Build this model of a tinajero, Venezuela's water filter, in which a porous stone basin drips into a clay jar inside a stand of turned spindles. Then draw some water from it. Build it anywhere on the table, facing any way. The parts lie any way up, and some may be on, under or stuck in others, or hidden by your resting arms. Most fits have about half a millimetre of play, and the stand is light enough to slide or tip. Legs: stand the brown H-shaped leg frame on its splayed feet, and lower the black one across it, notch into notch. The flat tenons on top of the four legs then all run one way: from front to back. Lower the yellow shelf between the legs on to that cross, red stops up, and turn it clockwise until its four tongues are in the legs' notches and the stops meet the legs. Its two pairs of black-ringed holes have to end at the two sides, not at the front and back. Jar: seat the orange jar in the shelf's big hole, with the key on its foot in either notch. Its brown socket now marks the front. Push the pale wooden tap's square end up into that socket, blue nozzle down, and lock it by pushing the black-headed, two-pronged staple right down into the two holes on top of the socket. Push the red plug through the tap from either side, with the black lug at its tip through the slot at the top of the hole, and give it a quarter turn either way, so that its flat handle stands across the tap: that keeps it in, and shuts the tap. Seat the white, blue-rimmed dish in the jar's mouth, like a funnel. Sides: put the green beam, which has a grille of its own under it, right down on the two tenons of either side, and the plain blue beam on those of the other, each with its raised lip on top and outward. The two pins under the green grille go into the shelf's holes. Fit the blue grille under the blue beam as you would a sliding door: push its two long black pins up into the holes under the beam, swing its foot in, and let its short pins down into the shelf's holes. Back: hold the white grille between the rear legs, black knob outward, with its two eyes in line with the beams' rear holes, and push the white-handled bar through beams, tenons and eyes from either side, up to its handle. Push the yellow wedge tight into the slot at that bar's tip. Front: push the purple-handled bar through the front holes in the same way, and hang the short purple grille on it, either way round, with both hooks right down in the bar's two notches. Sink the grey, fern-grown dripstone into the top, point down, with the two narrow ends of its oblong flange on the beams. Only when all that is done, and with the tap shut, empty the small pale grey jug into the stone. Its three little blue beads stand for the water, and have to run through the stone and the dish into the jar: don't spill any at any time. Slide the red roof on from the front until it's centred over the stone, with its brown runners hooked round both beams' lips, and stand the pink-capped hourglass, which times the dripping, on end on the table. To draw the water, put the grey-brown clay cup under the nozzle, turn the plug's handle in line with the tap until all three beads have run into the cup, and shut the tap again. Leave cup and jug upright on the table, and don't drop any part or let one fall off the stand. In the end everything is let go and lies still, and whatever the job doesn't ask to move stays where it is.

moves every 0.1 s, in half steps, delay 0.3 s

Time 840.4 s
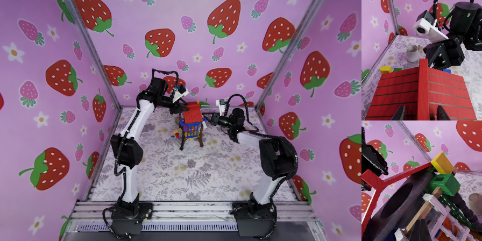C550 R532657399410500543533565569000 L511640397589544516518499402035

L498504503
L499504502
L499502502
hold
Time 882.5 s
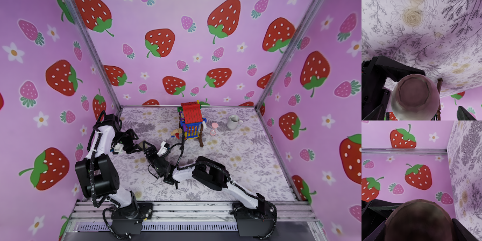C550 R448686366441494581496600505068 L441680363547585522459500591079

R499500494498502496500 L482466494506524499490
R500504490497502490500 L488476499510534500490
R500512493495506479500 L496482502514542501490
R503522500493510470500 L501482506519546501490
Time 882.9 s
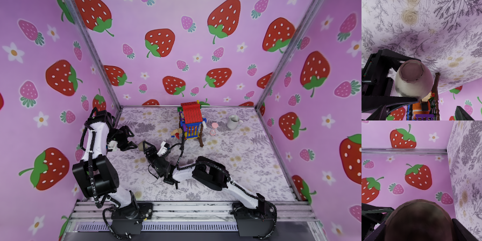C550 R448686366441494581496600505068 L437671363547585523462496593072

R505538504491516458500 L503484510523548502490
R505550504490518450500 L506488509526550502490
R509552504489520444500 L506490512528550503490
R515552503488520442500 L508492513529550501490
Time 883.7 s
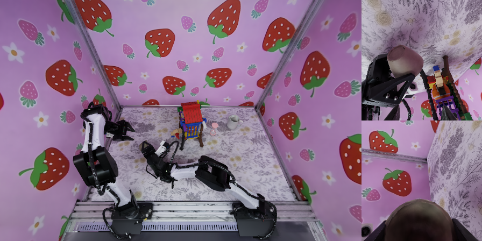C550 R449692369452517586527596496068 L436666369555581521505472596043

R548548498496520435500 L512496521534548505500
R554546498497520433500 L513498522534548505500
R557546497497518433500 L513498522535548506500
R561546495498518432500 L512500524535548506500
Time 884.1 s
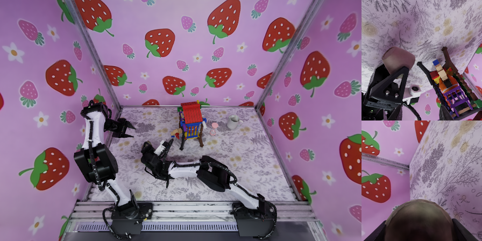C550 R453695369464530588548587490068 L437665372558579522525457587041

R564548495498518432500 L514500525537548507500
R566550494499518430500 L514502525537548507500
R572552496502518427500 L515502526537548507500
R577558497503518422500 L515504526538546506500
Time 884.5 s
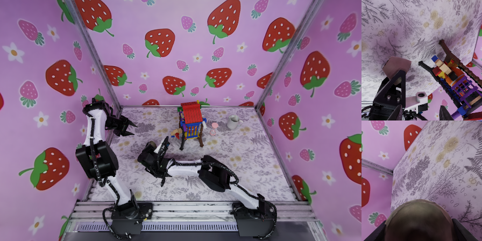C550 R458696370478539590566573485068 L438665377560577522544445571041

R581566498502516420500 L514504528540546507500
R584568500502516417500 L516506529540546507500
R585564503503514415500 L515504533541546508500
R582556506505514419500 L517506535544546508500
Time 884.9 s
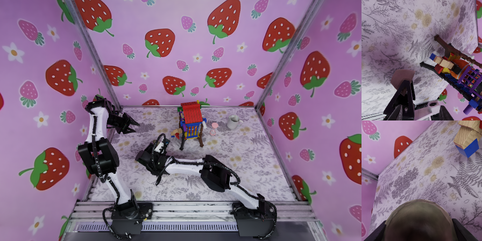C550 R465694371493542591580557480068 L440665380563575522559436550041

R577552510505512422500 L517508535544546508500
R574550515506512428500 L517508535544546508500
R567552524506510438500 L517508537546544509500
R562554533506510445500 L518510536546544509500
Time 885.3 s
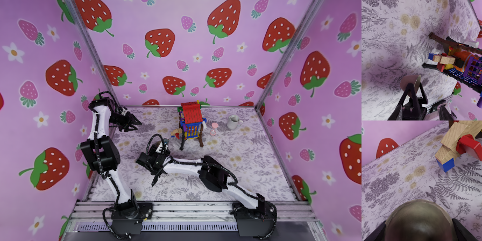C550 R472697370507541591591534477068 L442666384565573521569432524041

R549548524505508456500 L520510537546544509500
R539548514504506464500 L519510539546544509500
R529546501504504468500 L520512540546544509500
R526544499504504471500 L522514538547544510500
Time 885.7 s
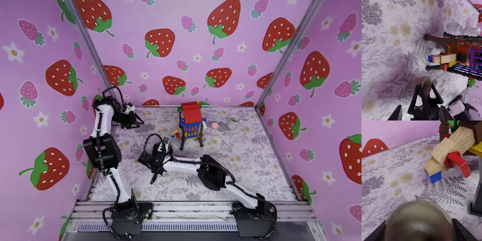C550 R478698375516539591595520475068 L444667388566572521574433497041

R525546496503504472500 L524516538547544510500
R525546496503504472500 L526516539547544510500
R522542497503504475500 L526518542547542510500
R520530497501502481500 L526518542547542510500
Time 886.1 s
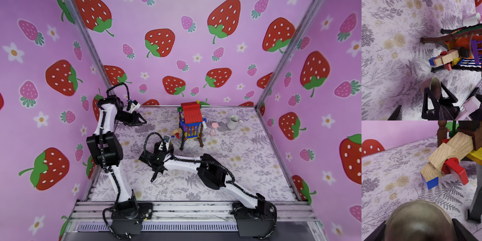C550 R479699376517538591595517475068 L447670393567571521574440470041

R512512497501502488500 L526520542547542510500
R506498499 L529522541547542510500
R500492500 L532526541549542511500
R496494502 L535528540549542511500
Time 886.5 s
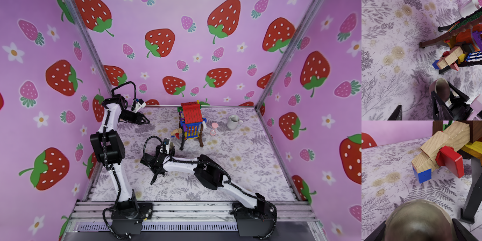C550 R482705375523535591596506474068 L451673397568570522568451445041

R494494501 L540534540549542511500
R493494502 L542544538547540510500
R494496501 L548558533544540510500
L552562531543538512500
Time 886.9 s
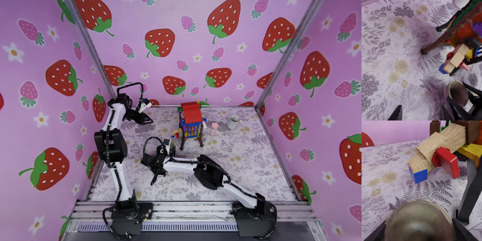C550 R483705375524534591596504473068 L456675402568569524557470424041

L538548526534528508500
L534544518530520507500
L526544512524514505500
L526544505521512505500
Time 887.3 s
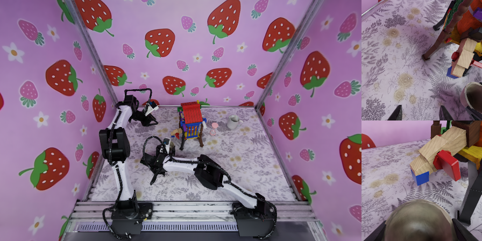C550 R482704375523534591596506473068 L464682405569568523543486411041

L526526509521512505500
L520512510521508505500
L514504508518506506500
L510508503514504505500
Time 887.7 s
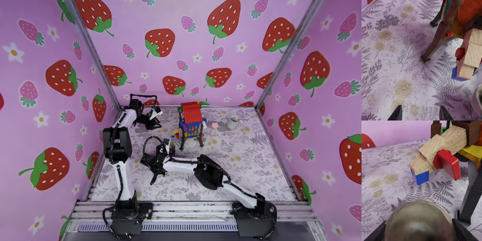C550 R482704375523534591596506473068 L468690405570568522537491408041

L510504500512502504500
L511502498512502504500
L511500496512502504500
L510492497513502502500
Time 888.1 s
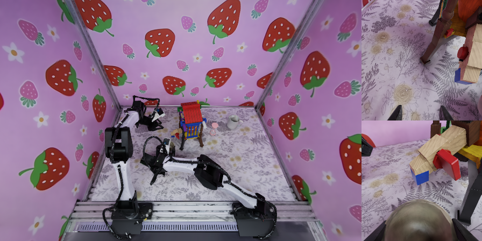C550 R482704375523534591596506473068 L470693405570568523535495407041

L507484500513500502500
L505480504513500502500
L504478505510500503500
L502478504510500503500
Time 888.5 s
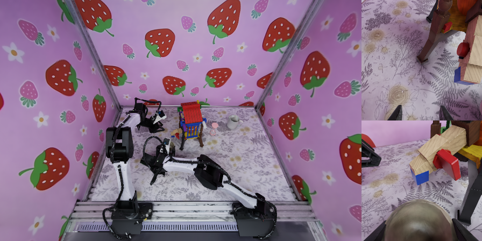C550 R482704375523534591596506473068 L471696404570568522534495406041

L500480503509500502500
L500480503509500502500
L502482501509500502500
L502490501
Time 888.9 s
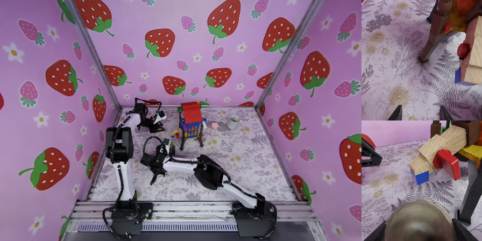C550 R482704375523534591596506473068 L471696404570568523534497406041

hold
hold
L498506499
L498504499
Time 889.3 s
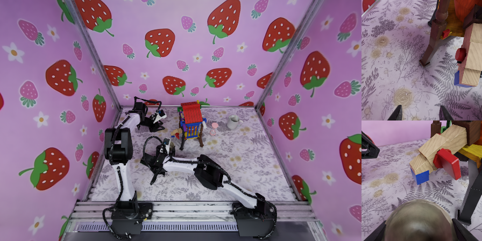C550 R482704375523534591596506473068 L472693405570567526534501406041

L498504499
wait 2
R501504506
R502510511497500500500
R502516514
R501522516
R504522518
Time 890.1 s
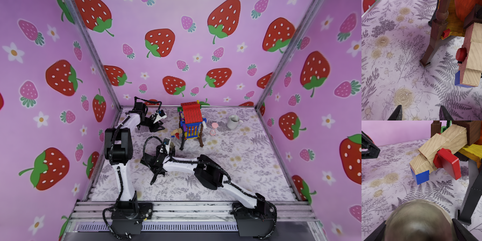C550 R482704375523535591596506473068 L472693405569567526534501406041

R507520520
R505516516
R508518516
R509522514
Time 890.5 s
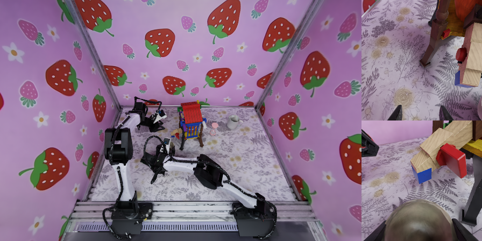C550 R482706377522535591596508473068 L472693405569567526534501406041

R511524513496498495500
R510522510496498495500
R508518506498498493500
R506514502
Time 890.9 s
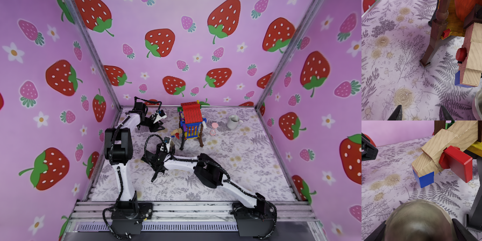C550 R482706379522535591596509473068 L472693405569567526534501406041

R506512502
R507512500
R507510500
R506506502
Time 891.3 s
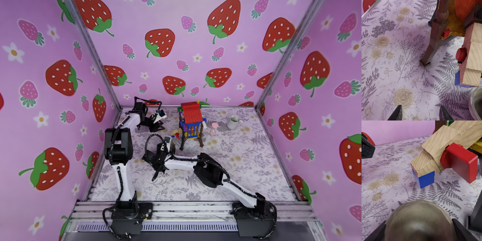C550 R482707380522536591596508474068 L472693405569567526534501406041

R503502502
hold
hold
hold
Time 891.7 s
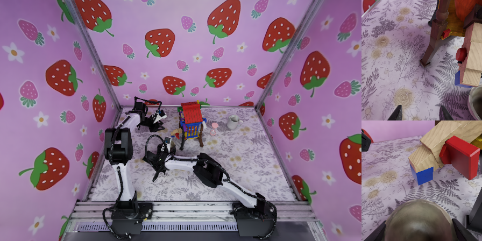C550 R483709380522536591596506474068 L472693405569567526534501406041

hold
R502500507502502501500
R503500512
R507500518503504502500
R507500520506504502500
R506502522504504501500
R505504521
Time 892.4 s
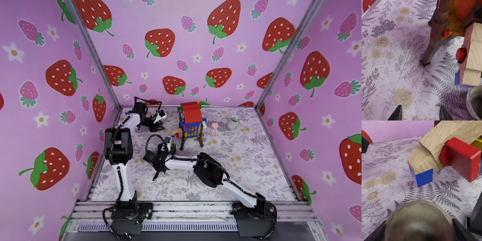C550 R483709381523536591596507473068 L472693405569567526534501406041

R505504521
R503500522
R502496524
R501498523
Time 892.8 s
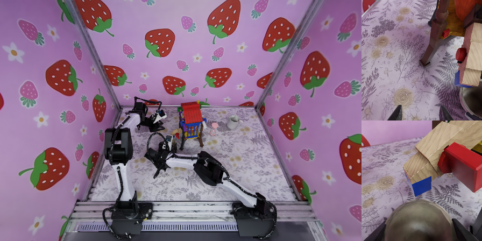C550 R485709384524535591596507472068 L472693405569567526534501406041

R502500521
R499500522
R499502522
R499504522
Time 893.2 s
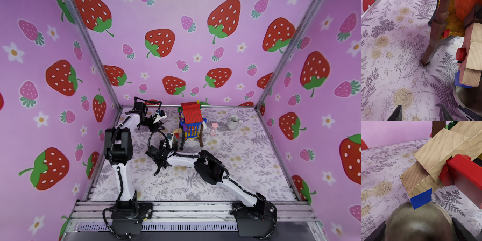C550 R486709388525534591596507471068 L472693405569567526534501406041

R497504515
R495504514
R497504515
R495502514
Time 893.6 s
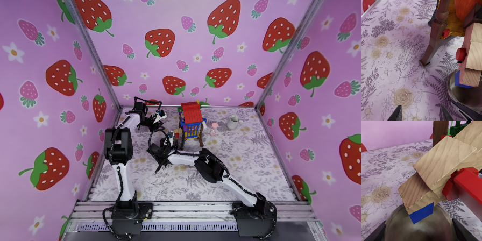C550 R487709391525534591595507471068 L472693405569567526534501406041

R497504515
R497508515
R494510511
R494508508
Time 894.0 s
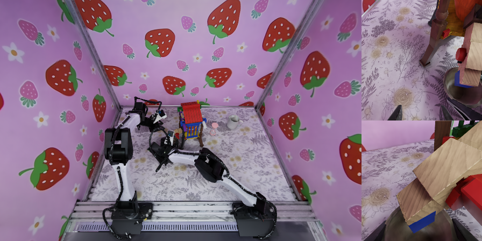C550 R487709393525534591596506471068 L472693405569567526534501406041

R494504505
R492504504
R493504502
R493504502
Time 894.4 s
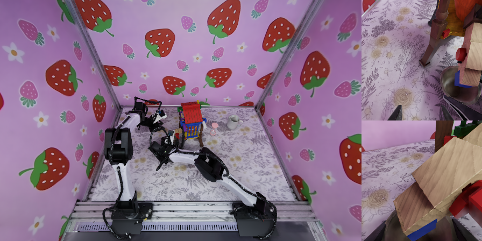C550 R487710394525534591596506471068 L472693405569567526534501406041

R493504502
R496504502
R496504502
R497504500
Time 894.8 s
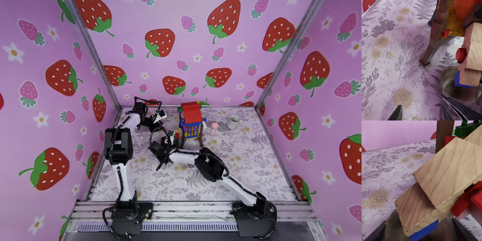C550 R487710394525533591596507471068 L472693405569567526534501406041

hold
hold
hold
hold
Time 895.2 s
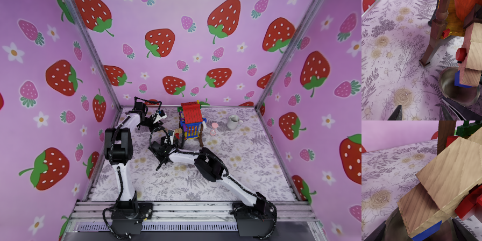C550 R487710394524533591596508472068 L472693405569567526534501406041

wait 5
R500500500
hold
R501500498500500500518
R501500498500500500518
R503498500501500498512
R506490499
R507486500506504499500
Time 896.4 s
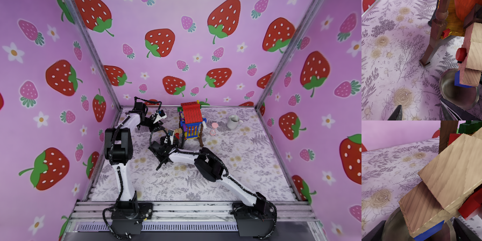C550 R486711394523535591596508473085 L472693405569567526534501406041

R507486500506504499500
R507486500
R507486500
R506486499
R503486500
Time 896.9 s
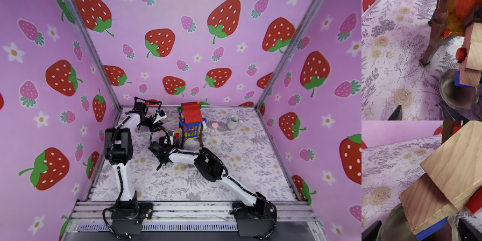C550 R486711394523535591596508473085 L472693405569567526534501406041

R500486500
R500488500
R497490500
R497492500
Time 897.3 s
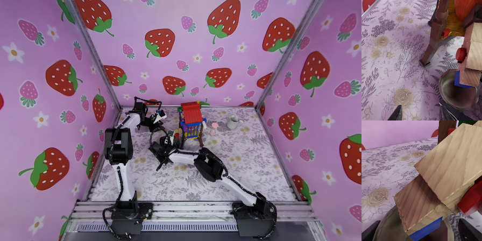C550 R487711394525534591596507472085 L472693405569567526534501406041

R497492500
R497492500
R497492500
R497492500
R497492500
R497492500
R497492500
R497492500
R497492500
R494492488
R488492476
R488490469
R484488464
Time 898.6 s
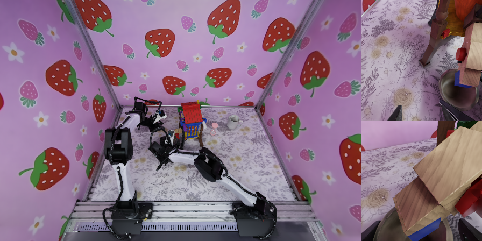C550 R487711394525533591596507471085 L472693405569567526534501406041

R484484461
R486482462
R490482466501500498500
R495482466
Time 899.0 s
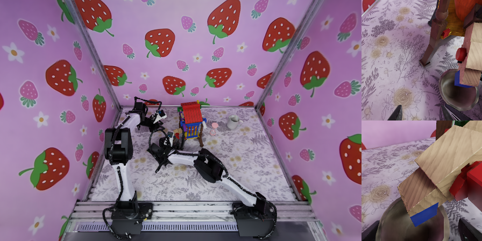C550 R485710390524534591596507472085 L472693405569567526534501406041

R495482466
R496482465
R493482462
R492478464
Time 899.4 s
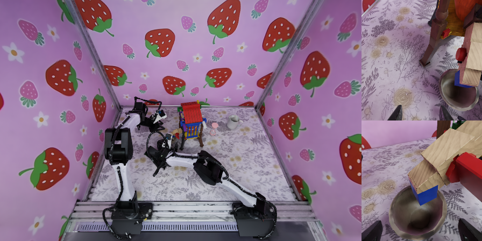C550 R484708385524534591596507472085 L472693405569567526534501406041

R488462456498498496495
R487452451496492492495
R489452447493482482490
R490454446492472477490
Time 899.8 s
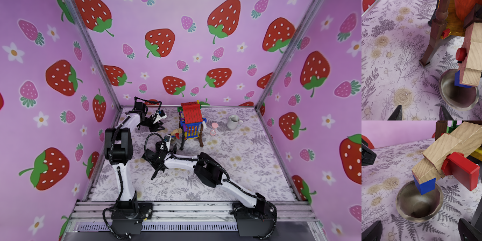C550 R481705380523534591596508473084 L472693405569567526534501406041

R494474454493464470490
R492496464494460468490
R489514474499456467490
R488520479503452470490
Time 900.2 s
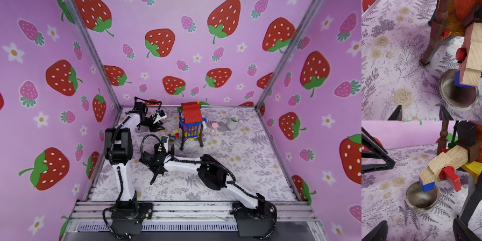C550 R481695372516534593598499483070 L472693405569567526534501406041

R496514485511452471490
R499500492518452476490
R507484498530456480490
R513474499536460482490
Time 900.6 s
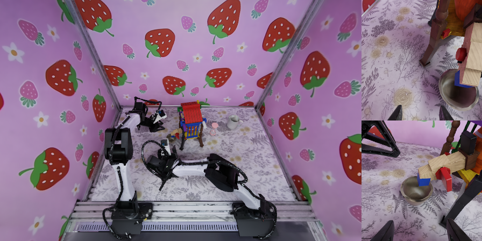C550 R485698368505533594598480502055 L472693405569567526534501406041

R523464502541466485490
R533454509544474488490
R532448521544482495490
R524448528541488498490
